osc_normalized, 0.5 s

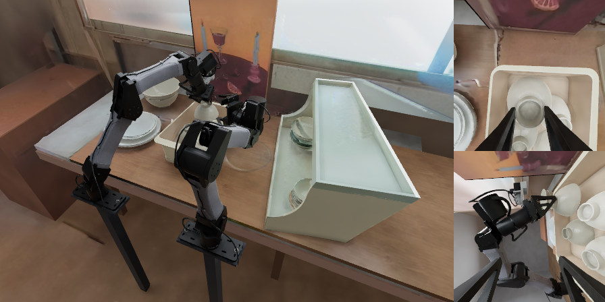R 360 -99 267, 44 90 -7, -7 -4 -100, 91. L 497 36 181, 43 0 -90, 3 -100 1, 46. Camera -409 -481 850, 67 31 -68, 41 -91 -1

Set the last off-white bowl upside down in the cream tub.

[0.000, 0.000, 0.000, 0.000, 0.000, 0.000, -1.00, 0.002, 0.000, 0.006, 0.005, 0.001, 0.006, 1.00]
